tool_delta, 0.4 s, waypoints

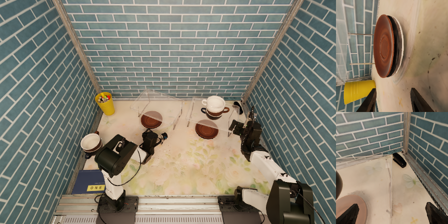R 430 700 506, 27 37 89, 94 8 -32, 96. L -119 838 528, -10 41 91, 21 90 -39, 48. Camera 892, 0 76 65, 100 0 0

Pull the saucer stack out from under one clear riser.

L518505505501499519499
